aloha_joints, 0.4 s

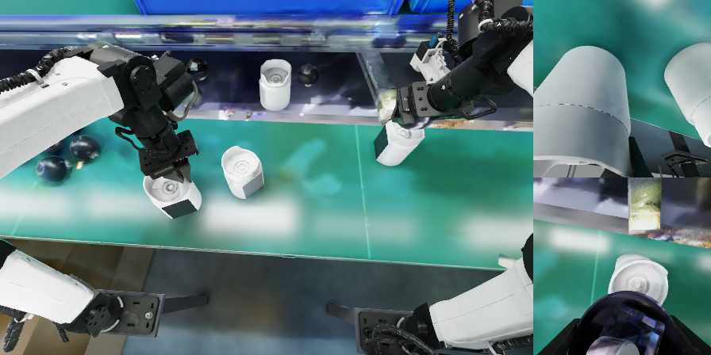R joints -2 106 97 -63 -4 -11, 419 -314 172, 31 5 -95, 16 -99 0, 74. L joints -22 105 88 -82 12 -51, 265 160 135, -21 -14 -97, 49 -87 1, 6. Camera 62 -37 601, 42 5 -91, 6 -100 -3
[-0.391, 1.825, 1.537, -1.432, 0.213, -0.886, 0.06, -0.036, 1.858, 1.699, -1.105, -0.065, -0.186, 0.79]

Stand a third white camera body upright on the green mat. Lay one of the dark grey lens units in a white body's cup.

[-0.391, 1.823, 1.526, -1.451, 0.217, -0.885, 0.00, -0.038, 1.838, 1.697, -1.110, -0.067, -0.188, 0.36]
